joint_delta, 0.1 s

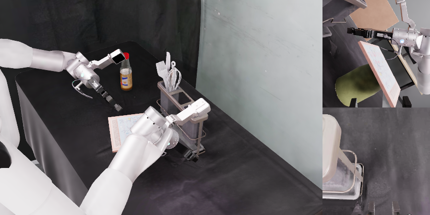R joints 28 18 -32 -92 73 52 -58, 555 -145 68, 63 3 -77, 0 -100 -4, 25. L joints -38 48 57 -65 -77 35 -67, 432 140 129, 11 -99 -10, -50 -14 85, 65. Camera 0 -828 931, 43 66 -61, 85 -53 1

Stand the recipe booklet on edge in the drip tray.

R507485494519497492482499 L498493502495493516511501
